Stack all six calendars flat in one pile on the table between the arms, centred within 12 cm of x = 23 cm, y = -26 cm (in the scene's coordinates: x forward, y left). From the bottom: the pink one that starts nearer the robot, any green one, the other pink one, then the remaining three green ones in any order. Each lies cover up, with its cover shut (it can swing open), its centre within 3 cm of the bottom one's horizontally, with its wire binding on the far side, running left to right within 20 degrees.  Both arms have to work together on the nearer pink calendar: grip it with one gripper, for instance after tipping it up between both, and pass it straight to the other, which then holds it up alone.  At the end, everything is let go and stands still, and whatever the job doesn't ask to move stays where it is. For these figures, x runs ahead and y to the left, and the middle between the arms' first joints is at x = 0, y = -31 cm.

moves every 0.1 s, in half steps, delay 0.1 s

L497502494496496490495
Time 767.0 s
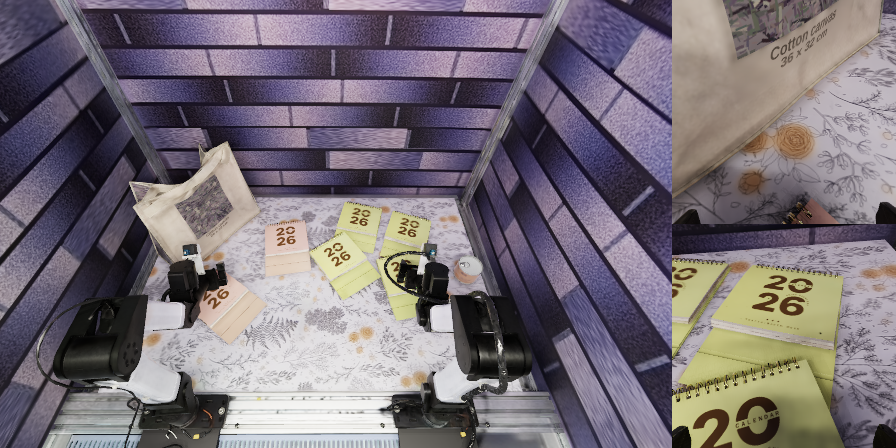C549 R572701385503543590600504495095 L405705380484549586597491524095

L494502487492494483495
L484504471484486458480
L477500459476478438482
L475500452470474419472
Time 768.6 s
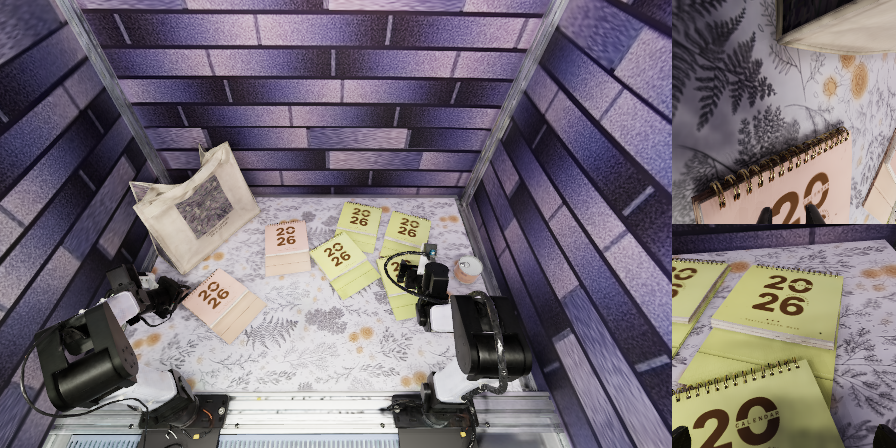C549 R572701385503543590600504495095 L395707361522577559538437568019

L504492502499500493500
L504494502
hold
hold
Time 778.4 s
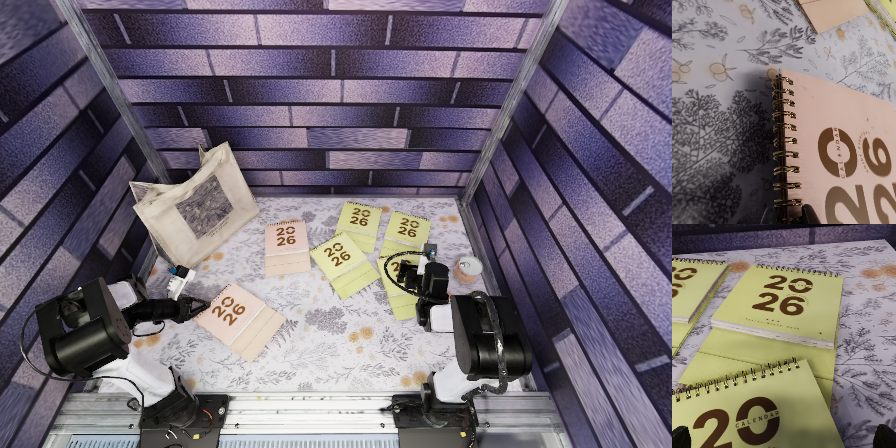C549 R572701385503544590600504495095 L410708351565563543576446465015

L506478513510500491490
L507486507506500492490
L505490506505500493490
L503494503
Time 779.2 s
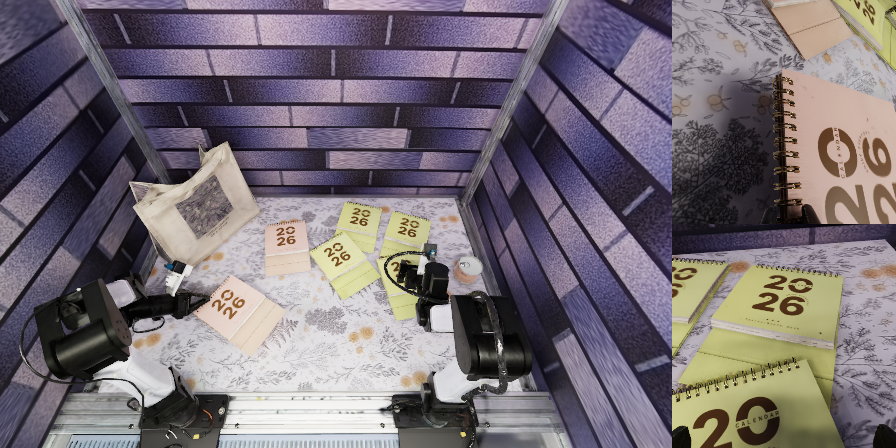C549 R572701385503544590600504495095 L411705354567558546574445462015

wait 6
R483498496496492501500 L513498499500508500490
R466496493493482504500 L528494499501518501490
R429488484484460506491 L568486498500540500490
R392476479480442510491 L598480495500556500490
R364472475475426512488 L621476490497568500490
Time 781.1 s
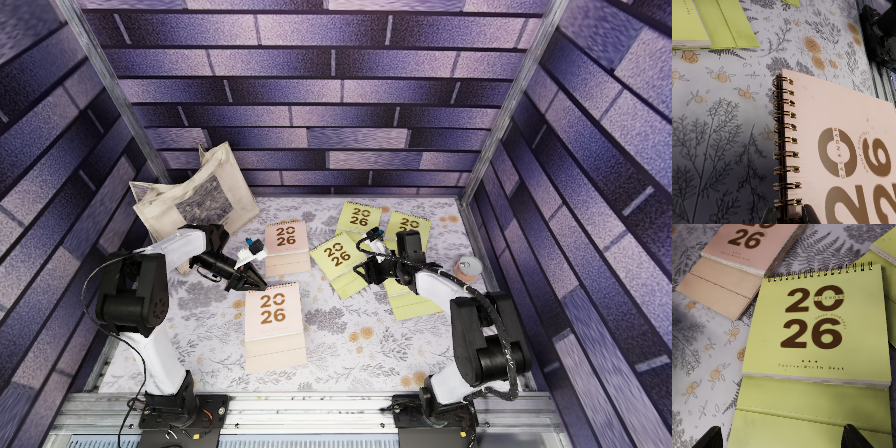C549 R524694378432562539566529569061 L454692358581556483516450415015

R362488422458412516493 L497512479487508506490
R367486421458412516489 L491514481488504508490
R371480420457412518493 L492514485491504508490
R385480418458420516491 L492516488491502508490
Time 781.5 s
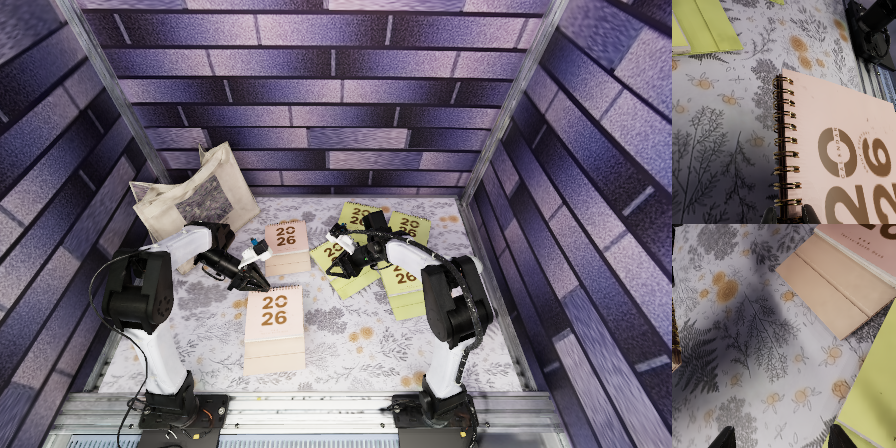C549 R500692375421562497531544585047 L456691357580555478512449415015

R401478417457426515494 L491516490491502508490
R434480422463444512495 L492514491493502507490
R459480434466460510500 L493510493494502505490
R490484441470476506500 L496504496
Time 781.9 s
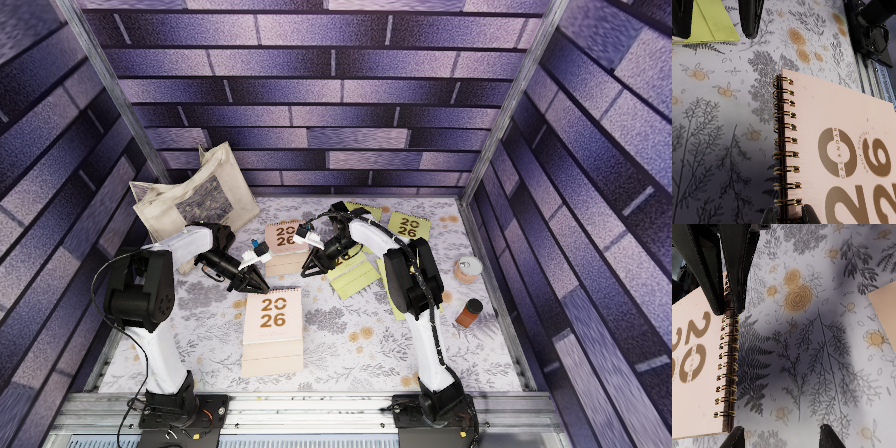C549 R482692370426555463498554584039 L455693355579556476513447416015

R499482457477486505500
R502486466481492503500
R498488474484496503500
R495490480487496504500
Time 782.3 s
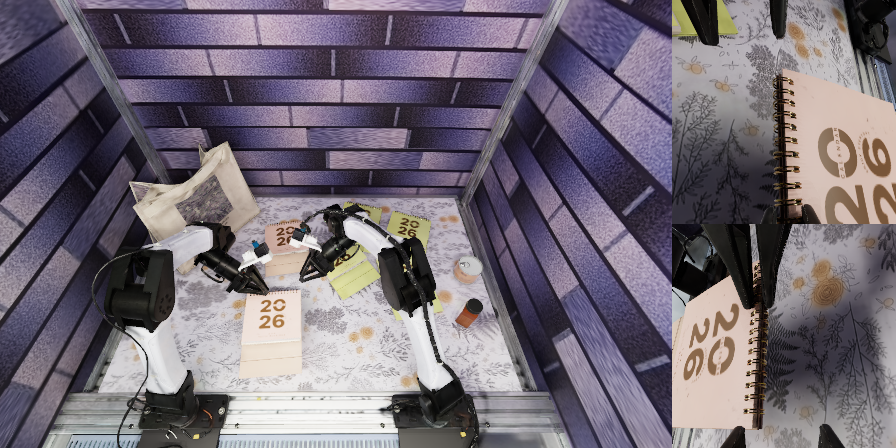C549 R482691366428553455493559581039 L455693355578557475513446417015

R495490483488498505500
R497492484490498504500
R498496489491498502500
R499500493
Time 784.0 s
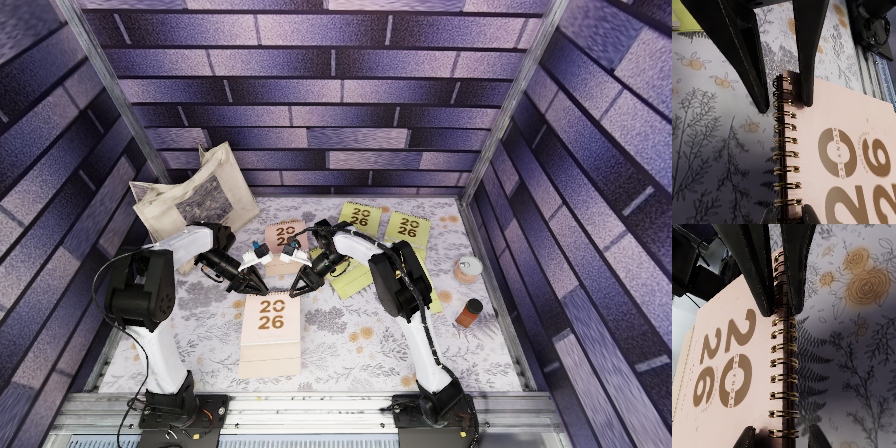C549 R475696356428547449492567573026 L454693355577558474513446417015

R500486508510504502500 L504496502
R501488507508504500500 L504496502
R501488504508502500500 L504496502
R501488504507502499491 L503496500
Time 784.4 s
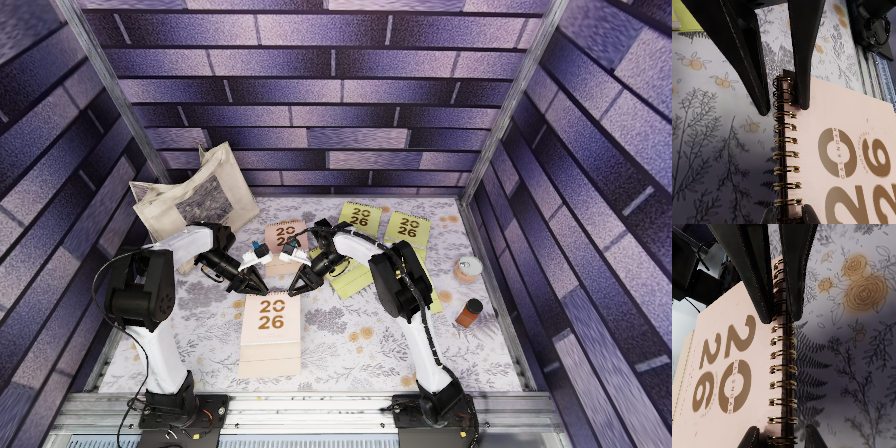C549 R474696356427547450492567574025 L455693355577558474513446417015

R501490504506502500491
R503496503504502499495
hold
hold
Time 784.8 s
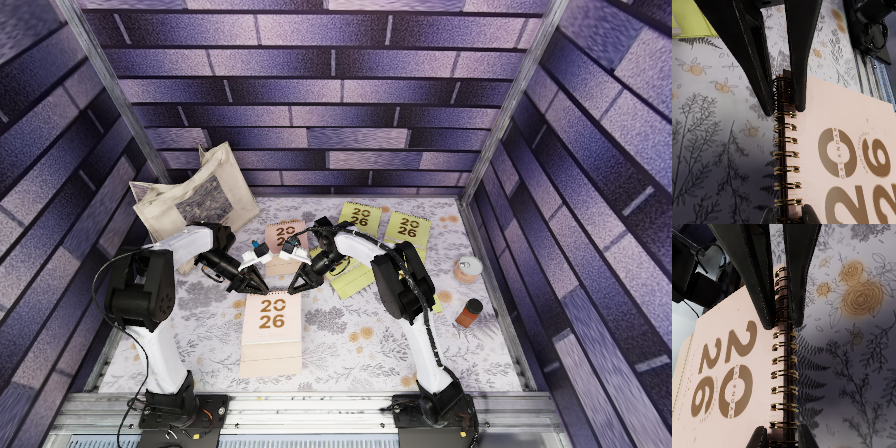C549 R474694357426548452492565576018 L455693355578557475512446417015

hold
R501500501501500499491
R501500501500500500491
R501500501501498499492
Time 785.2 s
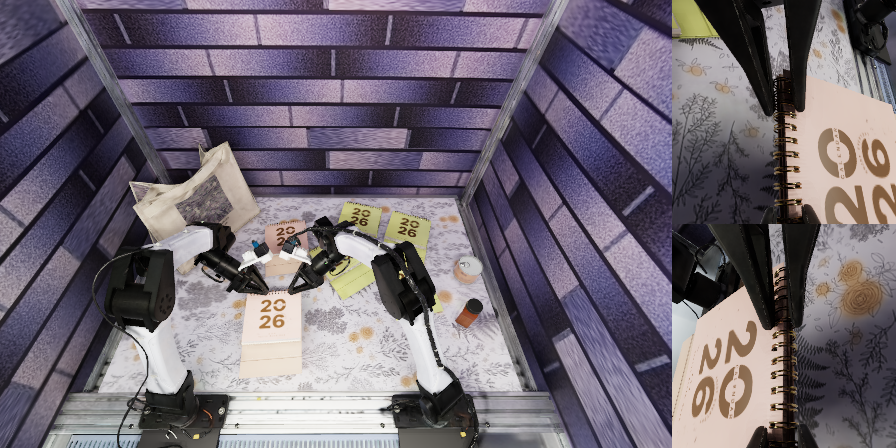C549 R474694357426548452493565576017 L455693355578557475512446417015

R501500501503498500494
R500500500501498501494
R500500500501498501495
R500500500501498501504
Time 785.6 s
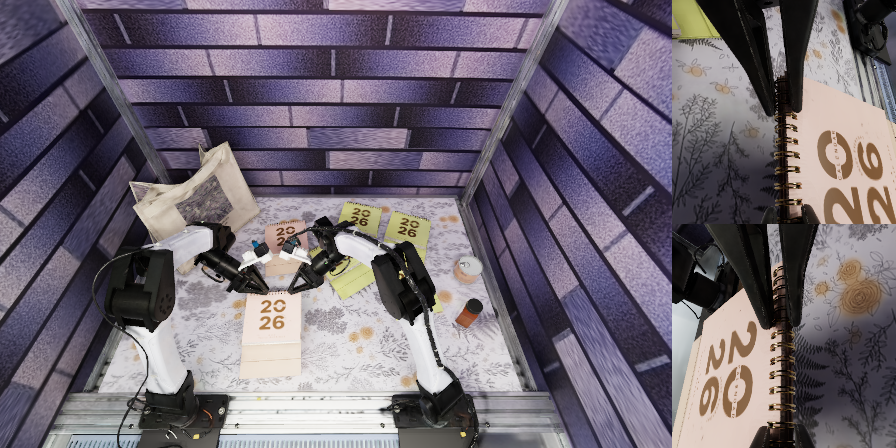C549 R474694357427548452493565576015 L455693355579557475512446417015

R500498500501498501490
hold
hold
hold
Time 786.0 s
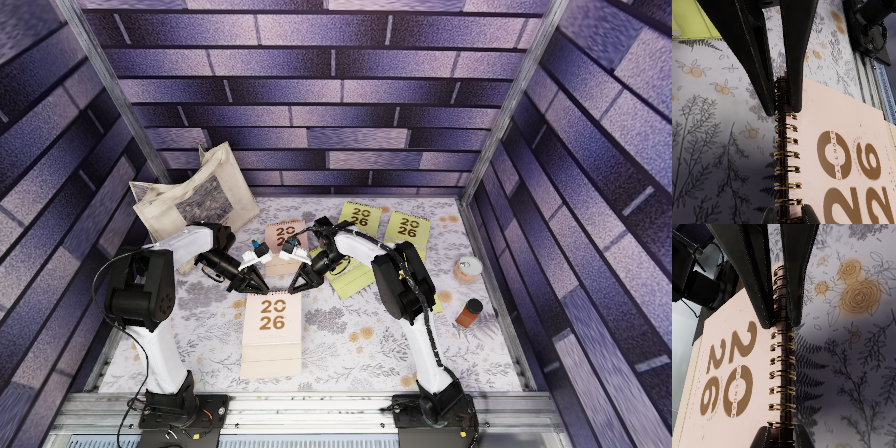C549 R474694357427549452493564576014 L455693355579556475512446417015

hold
hold
hold
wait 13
L497504500501500501514
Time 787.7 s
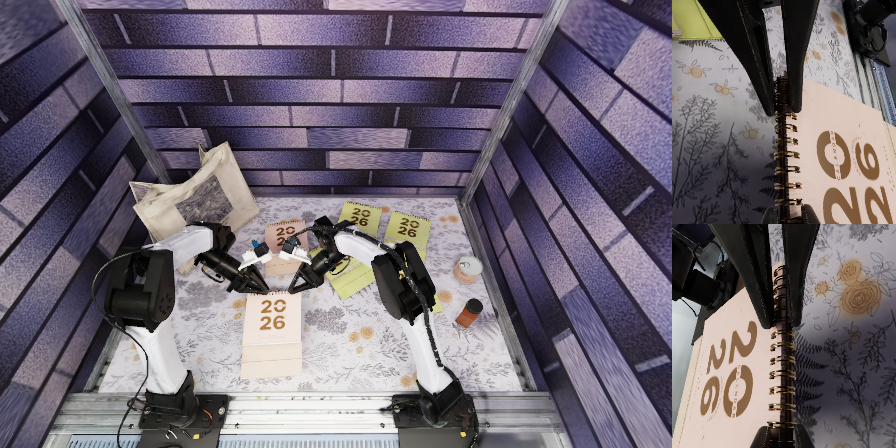C549 R474694357427549452492564577014 L455693355579556475512446417015

L500504500
L499502501
L503496506503500497491
R500500500494504497490 L504494507504500496490
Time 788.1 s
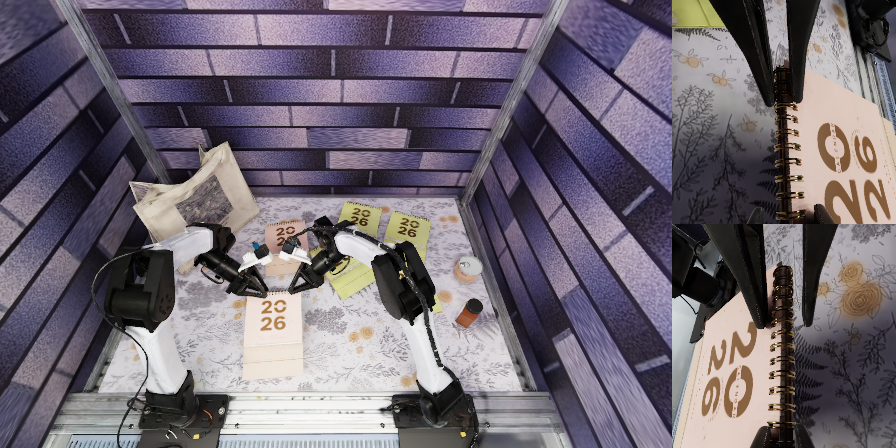C549 R474694357427549452491562578014 L454694354577558474514445418025

R500500500494504497490 L505494509504500496494
L504496510507500496500
L504496510507500496500
L504496510504500496500
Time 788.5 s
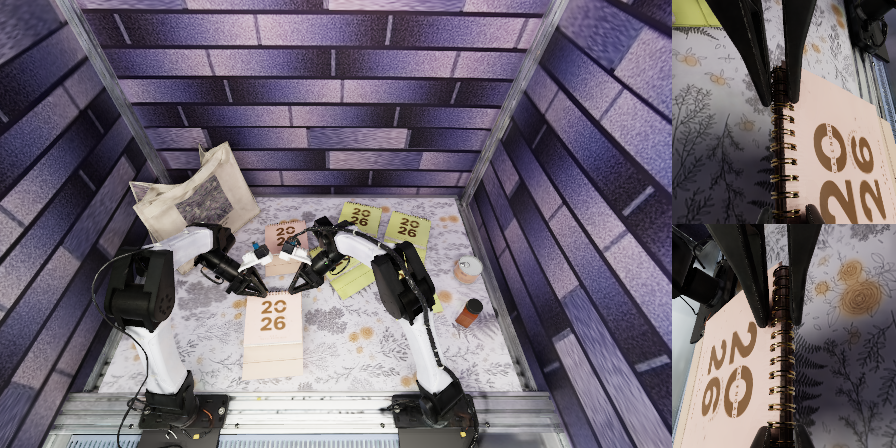C549 R474694357427549452492563577014 L454694354577558473514444418019

L504496510504500496512
L504494510504500496512
L501494510503500497517
L497492506500500497511
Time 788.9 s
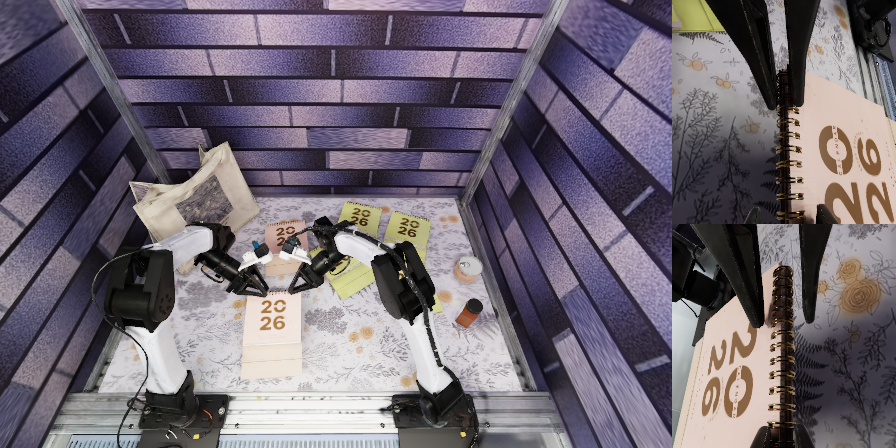C549 R474694357427549452493565576014 L455693355577558475513446417033

L483484508499498499505
L470478508
L437470505493488501500
L409468498491478505500
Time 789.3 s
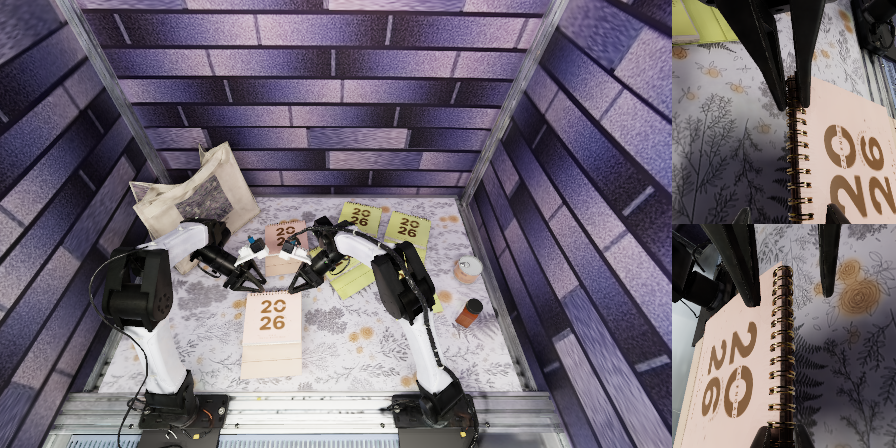C549 R474694357427549452493565576014 L452690359579558479514450414041

R500514500499500501490 L385488475491452511500
R497528500494502500490 L375504457495434518500
R496562501487508498490 L373520443496420522500
R493594504480512496490 L373532458499412525500
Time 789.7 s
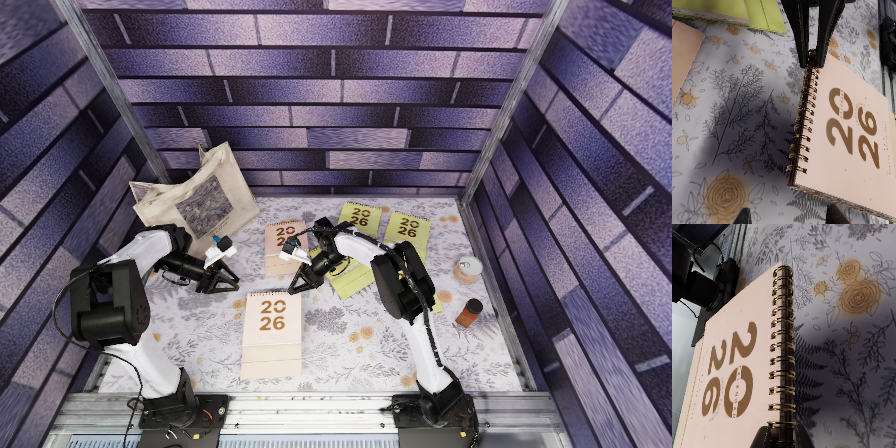C549 R474695357426548452493565576014 L433687355580560502539452422041

R493608504480512496490 L370544470497408524500
R491604508486510496490 L368548474497408524500
R492572510494506500490 L381544479498418521500
R491546511 L393538481498426518500
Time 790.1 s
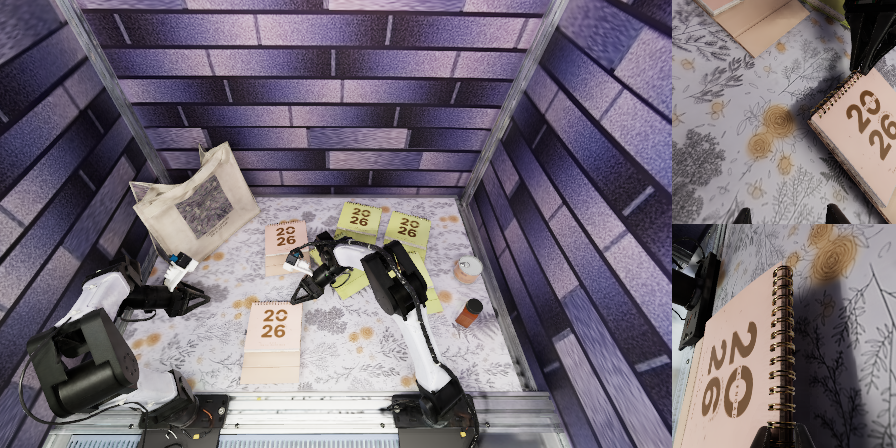C549 R474711356425546451499572569014 L413690347562567541576460449041

R494530508 L423532486495446513500
R496528504 L444528489494462508500
R500526500 L469524496491478505500
R500524497 L485522495491488502500
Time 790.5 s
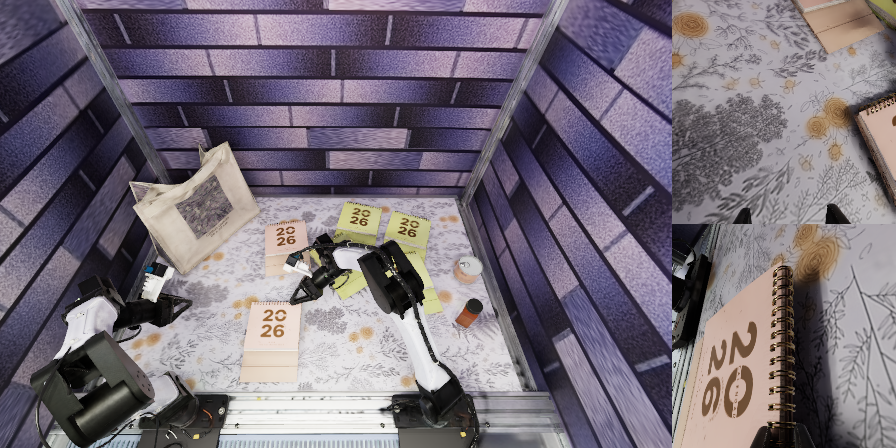C549 R473714357424545453498571571014 L402692345544569557590466472041

R501520499 L493520495491492502500
R501520499 L496518493493494501500
R501520499 L498518491492496500500
R501520499 L498518491492496500500
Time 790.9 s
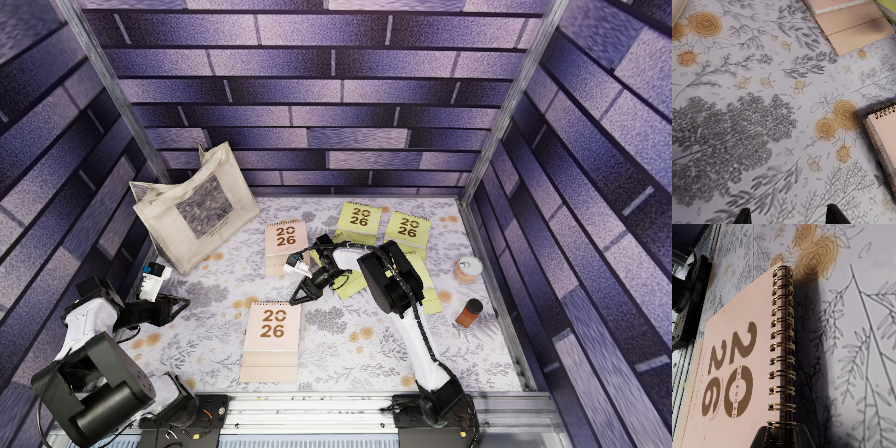C549 R473714357424544453498571570014 L401692345542570558591467474041

R501518499 L499516493492496500500
R503512500 L497512494494498500500
R501508501 L497508497
R501508501 L499504499
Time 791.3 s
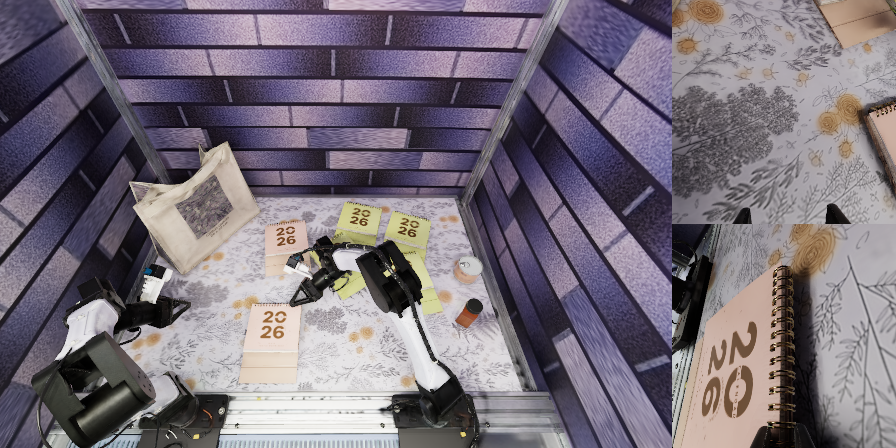C549 R473715357424543452498573568014 L401694344541572557591467476041

R501508501
R501506501
R501506501
R503506500
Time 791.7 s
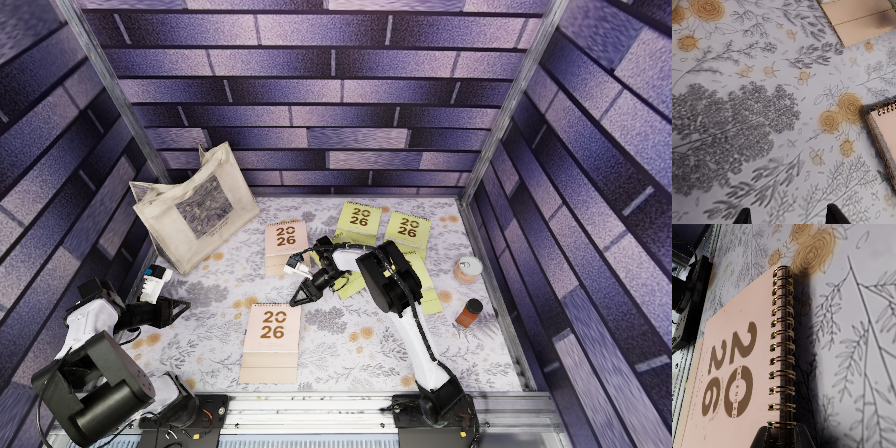C549 R473715357424543452498573568014 L400694344541572556591466477041

R501506501
R504506502
R503506503
R501506501
R501506501
R501504501503500497514 L515500511
R501502501502500496508 L527502518501504499500
R503496503501500499518 L562504544500510497500
R503490506501500499510 L587502567502512496500
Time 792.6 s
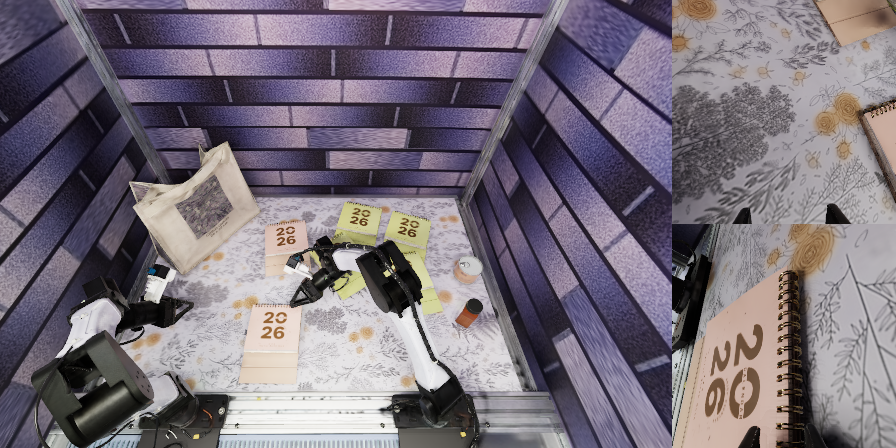C549 R473715357424543452498573568025 L404695345543572555590465475041

R501480510503500497515 L607502589504514496500
R499472514504500496509 L611502602505510493500
R499460520506500497505 L612504612505506493500
R500450521 L613500622507504493500
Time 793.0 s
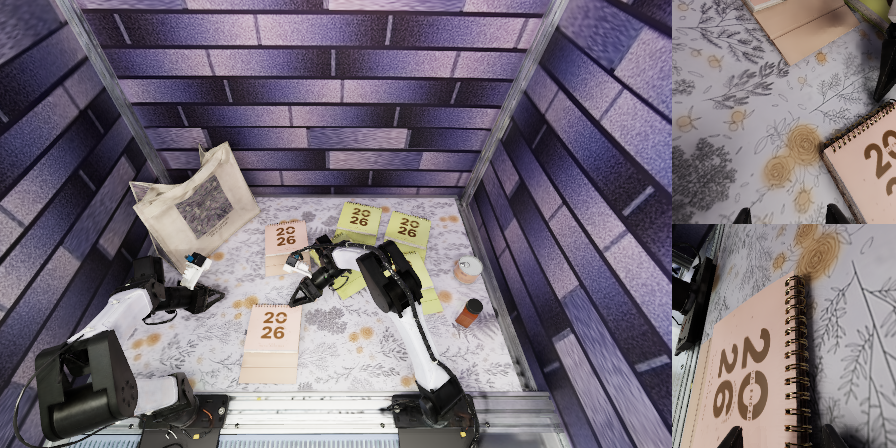C549 R473714357424543451498574568041 L423698355554571545584461461041

R534436529507506499500 L614488632513504494500
R569426535511514498500 L615476642519506494500
R616426538519524494500 L619476640517506492500
R643422538524530494500 L624478636517508492500
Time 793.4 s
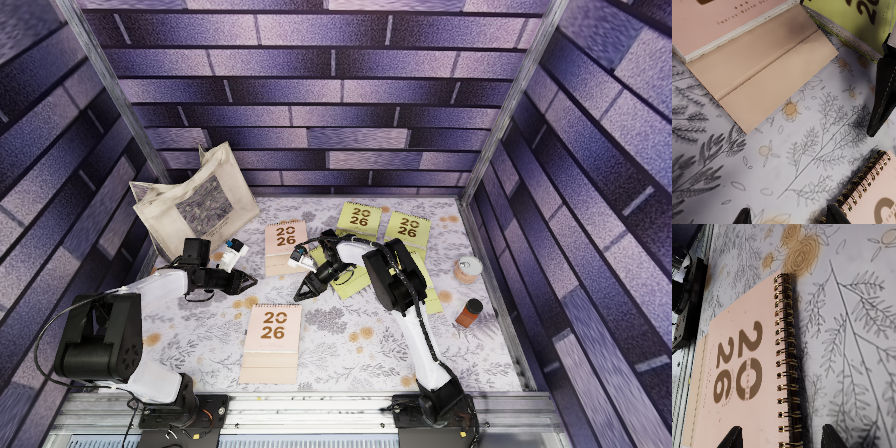C549 R480711361424548456505572569041 L443702370560570538578458454041

R651428536529532493500 L628480629516510491500
R653440534530530492500 L631482624515512489500
R650448531532528490500 L633484620512514489500
R651452530530528489500 L634486618512516489500
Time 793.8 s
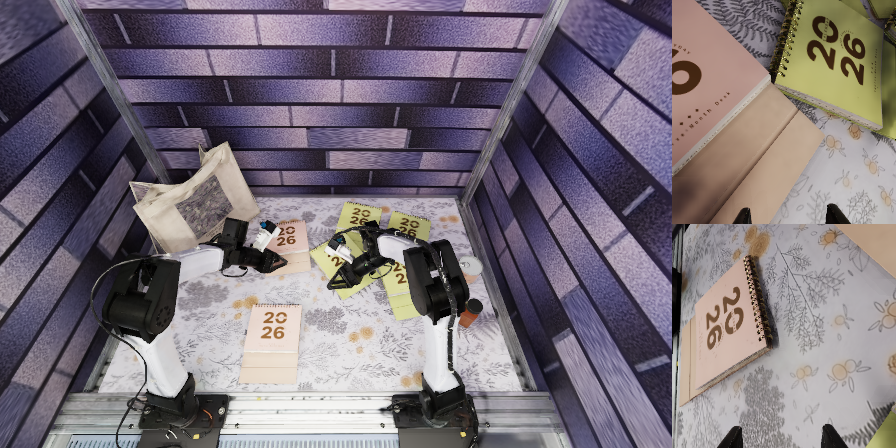C549 R506703368421557477524563574041 L464704388566567534572457445041

R652450527530528489500 L635488610510516491500
R650450526530528489500 L634490600506518489500
R648452523529526487500 L618492579502516490500
R646454521529526487500 L604494565500516492500
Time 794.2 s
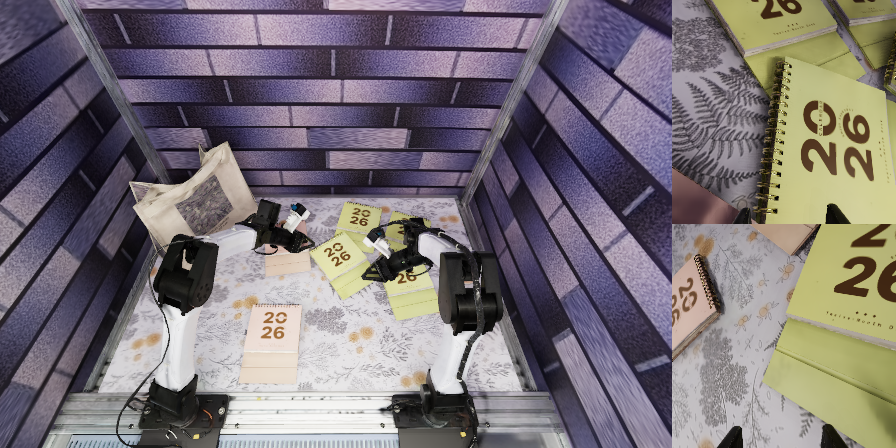C549 R533699374423564501543551575041 L485705407572563531564458436041

R625458516525522488500 L573496539497512494500
R604460511522518491500 L553496522497508494500
R566464505516510494500 L531496504496506496500
R541464503516504497500 L521494500496504496500
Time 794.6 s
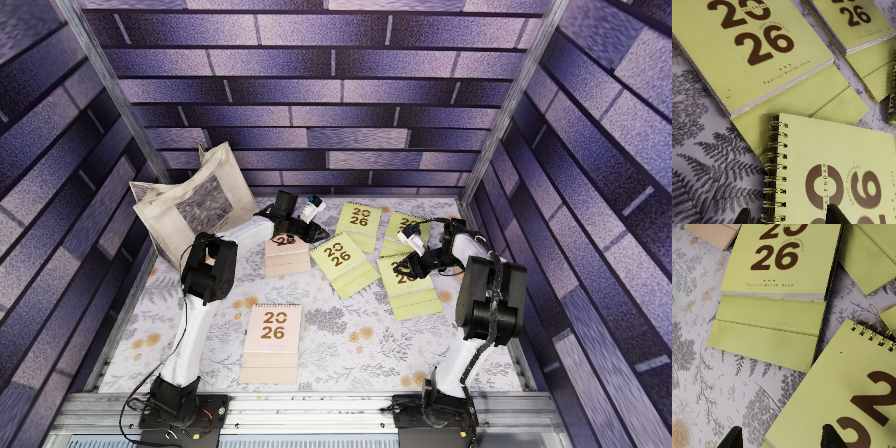C549 R555696378429568519558540571041 L495706415574561527560457433041

R517462501514500498500 L520490501
R506460503513498499500 L520486501
R500460503511498501500 L518486502
R500462503510500502500 L518488502
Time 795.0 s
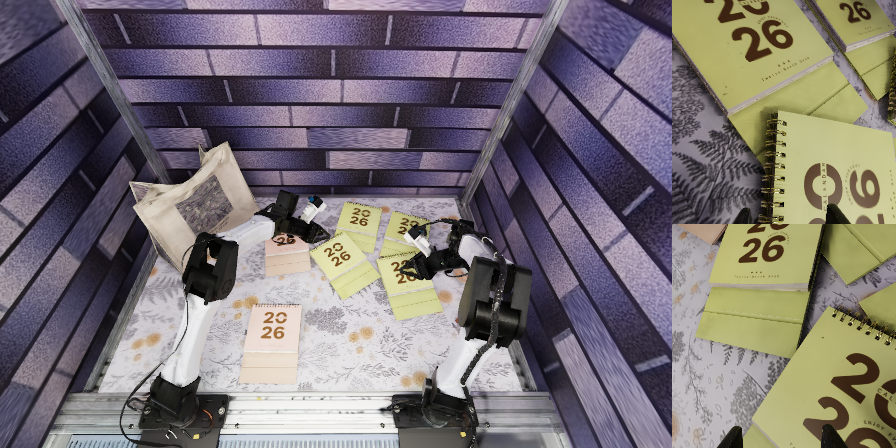C549 R558696378431569521559538572041 L495706415574562526560456433041

R500462503510500502500 L517488504
R500462506510500502500 L513494502
R500464506510500502500 L507496502
R498476504507500502500
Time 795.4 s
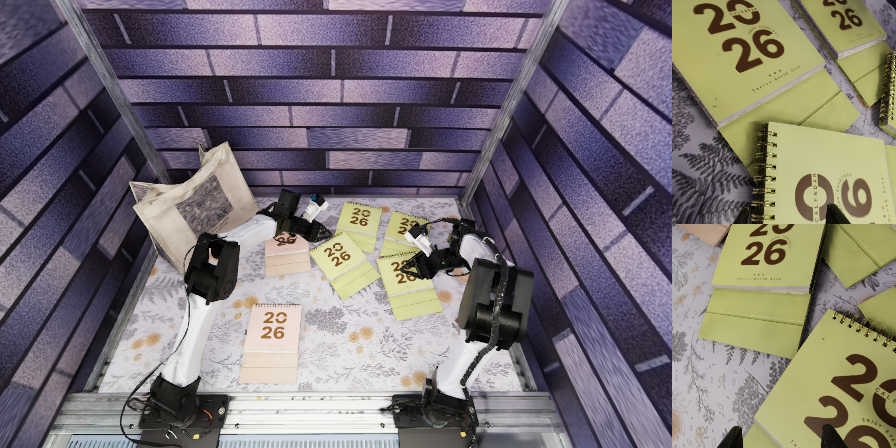C549 R559694378431569522559536572041 L497705415576560525558455432041

R496488501
R496496498
R497498500
R497500500
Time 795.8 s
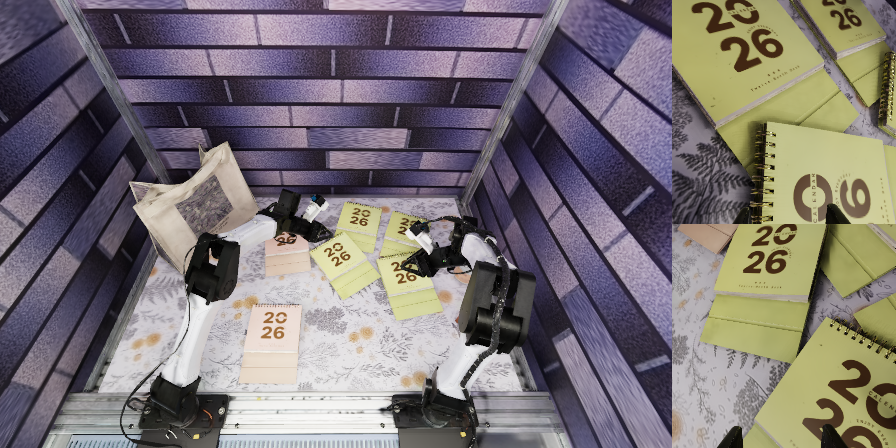C549 R559692378431568524559534573041 L497705415576560525558455433041

hold
hold
hold
hold
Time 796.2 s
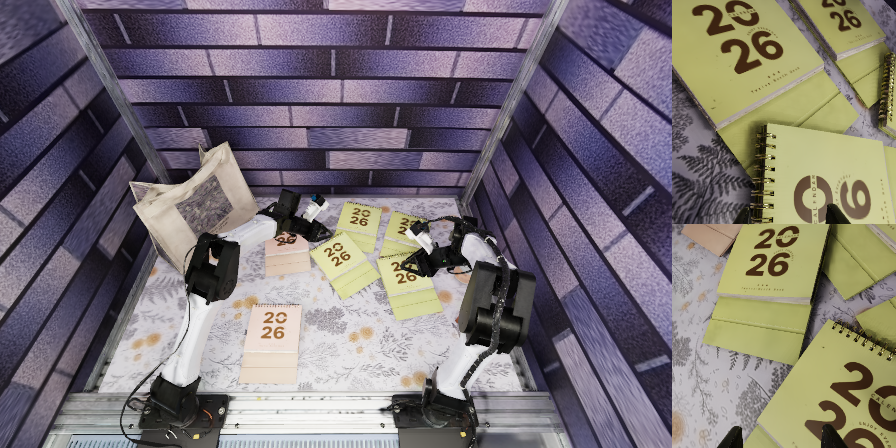C549 R558691378430568524558535573041 L498704415576560525558455432041

hold
L511508509
L522516518501496501500
L530534521
L532552517
L521558511498494504500
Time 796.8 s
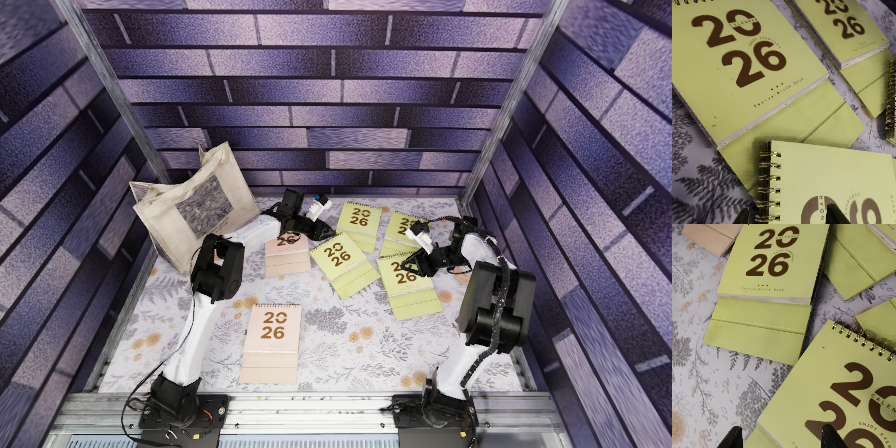C549 R558691378430568524558535573041 L501707418577559526557455432041

L507556507500494503500
L498536507500494503500
L494522505501494501500
L499520496500496503500
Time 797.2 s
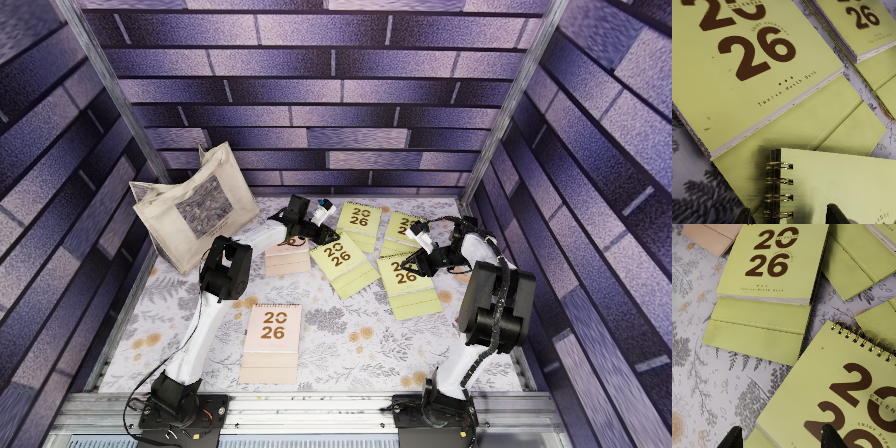C549 R558691378430568524559534573041 L504713419577559526557454432041

L501522486498496504500
L511526468497504508500
L521522454497510511500
L530518435494520514500
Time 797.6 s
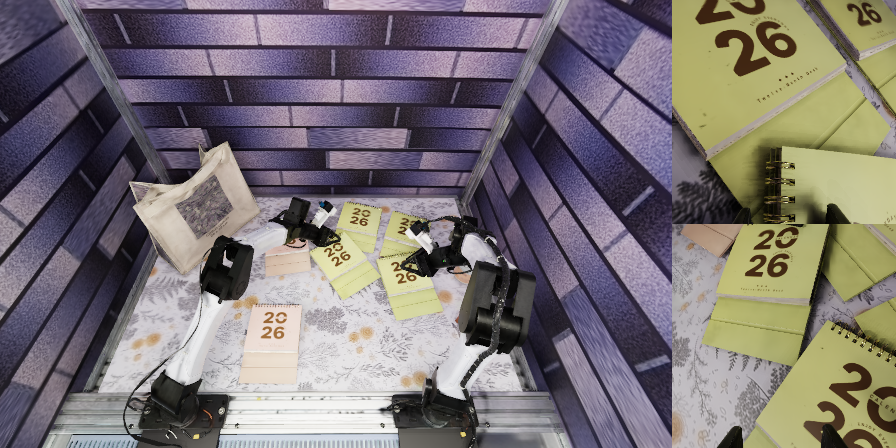C549 R558691378430568524559534574041 L505715418577558526557455432041

L540520413491530517500
L548520389488540519495
L550522374485546519495
L538518384484542515500
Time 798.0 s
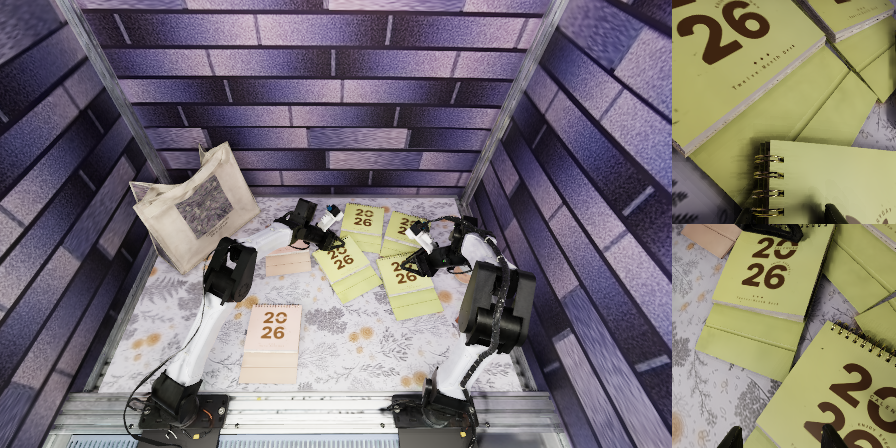C549 R558691378430568524559534573041 L509715412576562519552459425037

L528516394482534513500
L518516413481526509500
L513516428483518508500
L512512438484514506500
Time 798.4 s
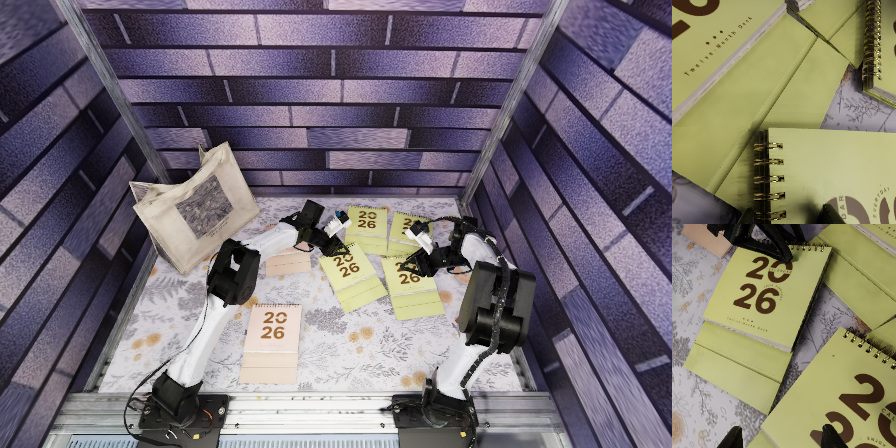C549 R558691378430568524559534573041 L512715406576565510544461419036

L511512444486512505500
L511512444486512505500
L510510445486512505500
L510512448486510505500
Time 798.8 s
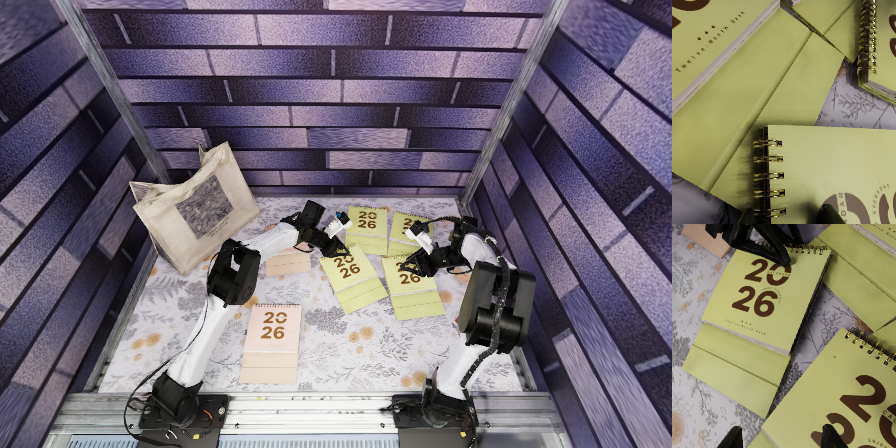C549 R558691378430568524558534573041 L513715404576565508543460419036

L505510458487508504500
L498510474490504504500
L493510490493500504500
L484510506497494506500
